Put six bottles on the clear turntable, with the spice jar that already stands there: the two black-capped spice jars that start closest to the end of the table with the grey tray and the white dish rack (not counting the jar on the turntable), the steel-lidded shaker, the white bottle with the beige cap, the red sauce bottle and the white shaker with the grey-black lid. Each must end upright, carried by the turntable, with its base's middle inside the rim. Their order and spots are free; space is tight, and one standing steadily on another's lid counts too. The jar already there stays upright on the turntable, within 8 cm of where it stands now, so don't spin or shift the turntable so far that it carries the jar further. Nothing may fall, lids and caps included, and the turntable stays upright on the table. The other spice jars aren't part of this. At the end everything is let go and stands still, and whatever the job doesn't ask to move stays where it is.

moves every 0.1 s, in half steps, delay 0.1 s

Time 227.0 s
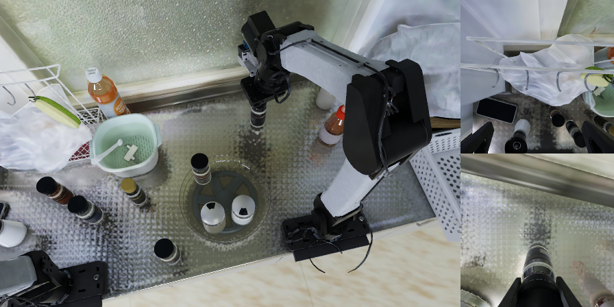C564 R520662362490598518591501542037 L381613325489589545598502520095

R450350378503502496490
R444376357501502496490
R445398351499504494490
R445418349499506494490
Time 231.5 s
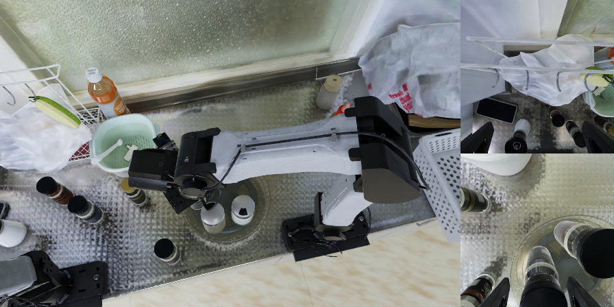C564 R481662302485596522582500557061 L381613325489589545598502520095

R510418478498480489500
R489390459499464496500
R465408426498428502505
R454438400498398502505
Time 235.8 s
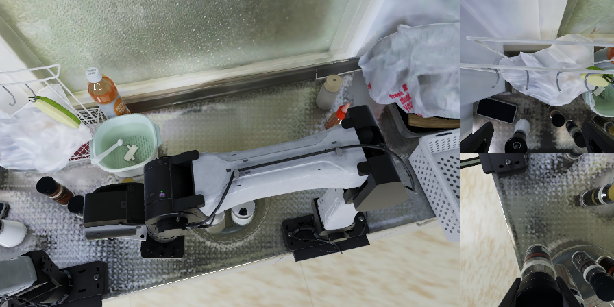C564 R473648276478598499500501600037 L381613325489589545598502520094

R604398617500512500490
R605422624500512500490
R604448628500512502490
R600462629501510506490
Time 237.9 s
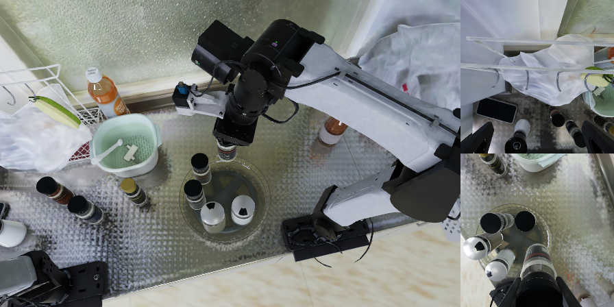C564 R503634321474597505525501597037 L381613325489589545598502520094

R484566519508500510490
R480588521508500510490
R481596515507498507490
R483592515507500507490
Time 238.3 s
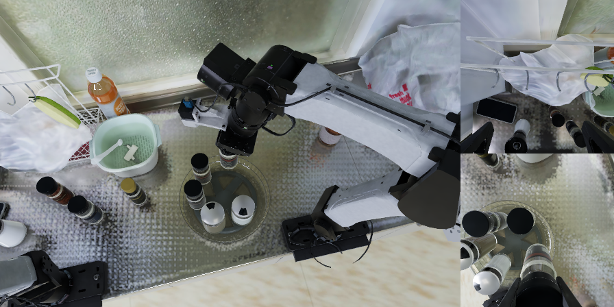C564 R503645321474596505525501597037 L381613325489589545598502520094

R485570513507500507490
R488554512505500507490
R490532510505500505490
R495526507504498503490
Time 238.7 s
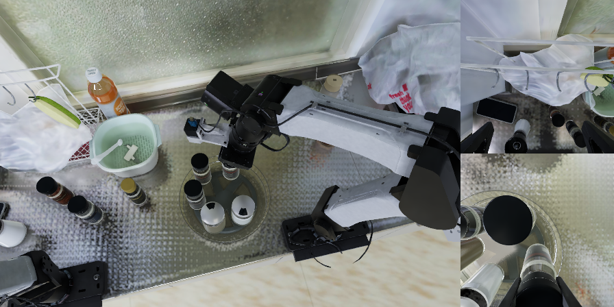C564 R504660321476597504525502597037 L381613325489589545598502520094

R495514505
R497508506
R495502505502500502530
R495502505502500500530
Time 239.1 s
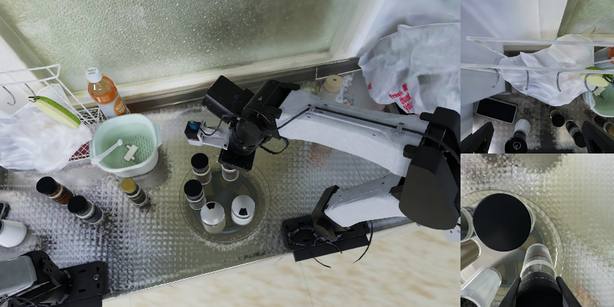C564 R504663321475597505525502597037 L381613325489589545598502520094

R497502504502500500527
R499504504
R500504502
R502504502
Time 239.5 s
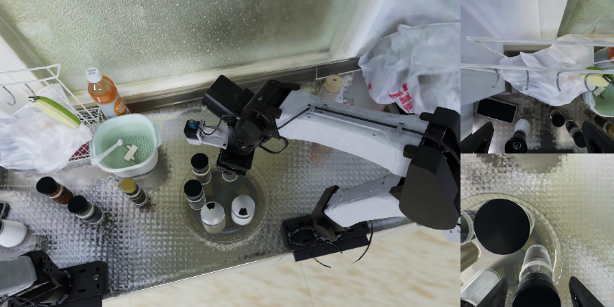C564 R503663321474596506525501597065 L381613325489589545598502520094

R502504500
R514484490495498493500
R526462482492498488500
R534420494494502491500
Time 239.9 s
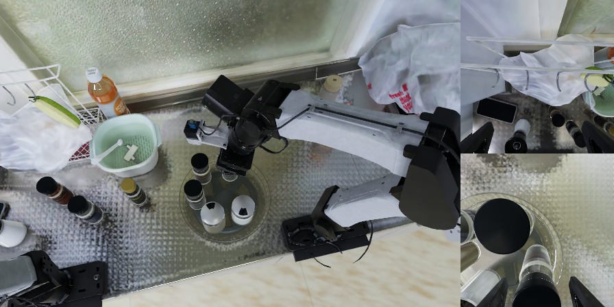C564 R504662321475597505525502597065 L381613325489589545598502520094

R533386510497504495500
R564392551501524504500
R597414579502542509500
R632452600502564509500
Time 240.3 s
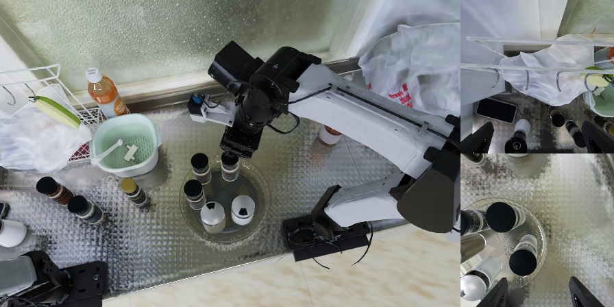C564 R509647328474596509534501594065 L381613325489589545598502520094

R636470611504574509500
R633484615508582510506
R632488621512586512506
R633492625516590511505
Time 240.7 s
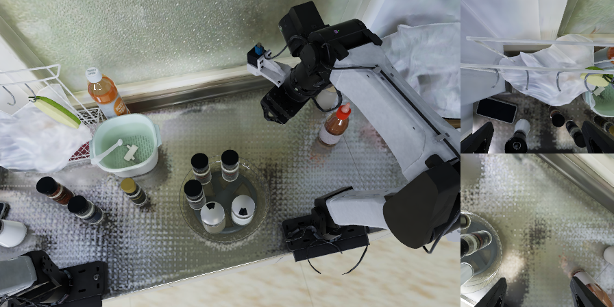C564 R529644343477595520567500574068 L381613325489589545598502520094

R636498630514592511500
R635502634515588507500
R639500636517584505500
R626504628518568501500
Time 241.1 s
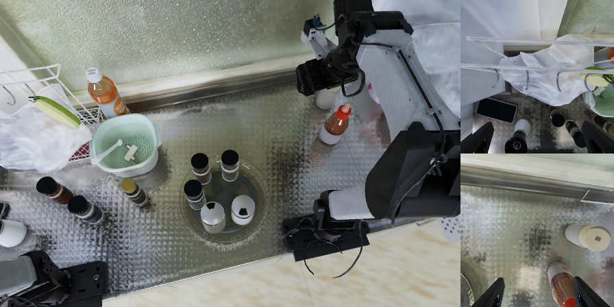C564 R554647363489593534596501528072 L381613325489589545598502520094

R614508617518554499500
R571528575510532500500
R537544540504518501500
R511530516504508501500
